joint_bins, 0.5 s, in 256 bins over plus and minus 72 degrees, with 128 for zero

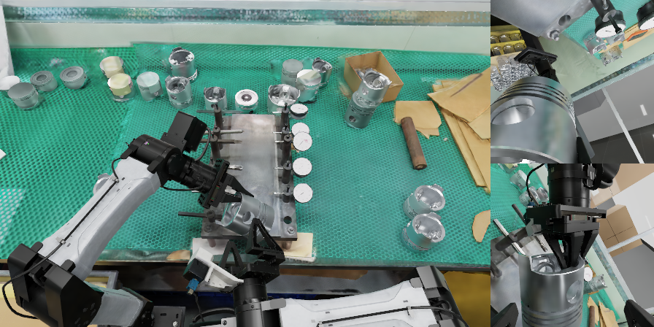R joints 97 106 95 -77 84 30, 123 56 304, 99 13 -11, 16 -51 84, 94. L joints -25 83 79 -62 57 -89, 218 52 282, -15 -85 -50, 81 -40 43, 12. Camera -82 47 857, 56 1 -83, 2 -100 0

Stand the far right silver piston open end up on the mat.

128 129 128 127 128 129 255 128 128 128 128 128 128 0
